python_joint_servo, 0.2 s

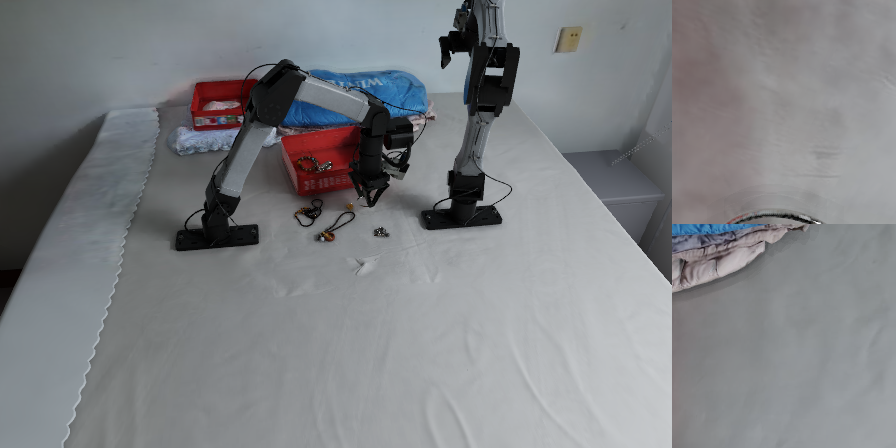R joints -13 78 99 -84 -7 -11, 277 -353 301, 47 2 -88, -1 -100 -2, 92. L joints -80 120 93 -64 0 -10, 69 -73 39, -1 3 -100, -94 -35 0, 48. Camera -1049 153 856, 78 -10 -62, -13 -99 0
right.servo_j([-0.229, 1.354, 1.723, -1.469, -0.123, -0.184])
right.gripper.move(0.092)
left.servo_j([-1.392, 2.097, 1.615, -1.124, 0.002, -0.179])
left.gripper.move(0.048)

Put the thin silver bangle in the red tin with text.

left.servo_j([-1.390, 2.012, 1.748, -1.258, 0.002, -0.177])
left.gripper.move(0.043)
